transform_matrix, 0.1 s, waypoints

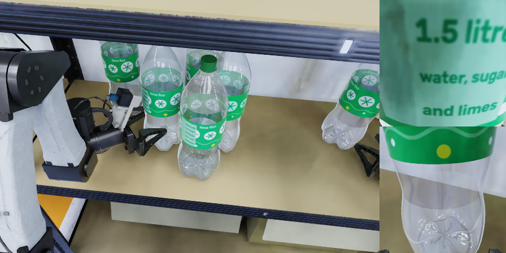R 384 -398 61, 86 51 -6, 51 -86 -2, 76. L 372 141 79, 59 -80 -9, -80 -59 1, 84. Camera -93 26 549, 70 4 -72, 9 -100 3
right matrix: 0.060 0.514 0.856 0.384 0.010 -0.858 0.514 -0.398 0.998 -0.022 -0.057 0.061; gripper: 0.076
left matrix: 0.062 -0.805 0.590 0.372 -0.066 -0.593 -0.802 0.141 0.996 0.011 -0.090 0.079; gripper: 0.084

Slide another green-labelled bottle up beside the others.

right matrix: 0.058 0.515 0.855 0.384 0.016 -0.857 0.515 -0.397 0.998 -0.016 -0.058 0.060; gripper: 0.078
left matrix: 0.049 -0.904 0.425 0.361 -0.054 -0.427 -0.903 0.099 0.997 0.021 -0.069 0.079; gripper: 0.078
